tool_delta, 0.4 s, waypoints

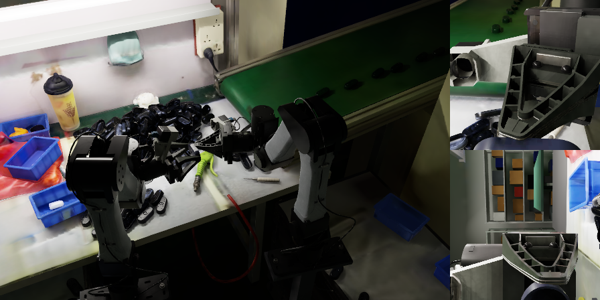R -74 754 876, -100 0 -9, 1 100 -2, 1. L -93 770 860, 86 1 50, 50 -2 -86, 56. Camera 935, 0 66 75, 100 0 0

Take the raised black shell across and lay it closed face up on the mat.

R500500499500501500516 L500500500500500501496
